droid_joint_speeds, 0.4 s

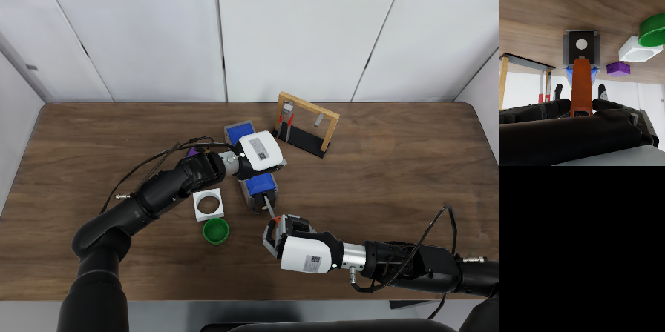R joints -27 -51 68 -43 -115 -2 3, 296 -40 155, 80 23 -56, -28 96 0, 23, tips -46 136 168, -42 174 165, -39 123 101, -55 122 97, -76 121 92. L joints -48 26 -45 -9 50 -5 -46, 433 -2 111, 8 3 -100, 26 -96 -1, 82, tips 33 104 180, 31 205 175, 27 120 107, 46 120 106, 66 124 106. Camera 71 40 828, 47 -2 -88, -4 -100 0

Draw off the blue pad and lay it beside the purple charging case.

[0.06, 0.03, 0.02, 0.11, -0.10, 0.05, -0.09, 1.00, 0.000, 0.000, 0.000, 0.000, 0.000, 0.000, 0.000, 0.000, 0.000, 0.000, 0.000, 0.000, 0.000, 0.000, 0.000, -0.01, 0.00, -0.01, 0.01, 0.01, 0.00, 0.00, 0.18, 0.000, 0.000, 0.000, 0.000, 0.000, 0.000, 0.000, 0.000, 0.000, 0.000, 0.000, 0.000, 0.000, 0.000, 0.000]
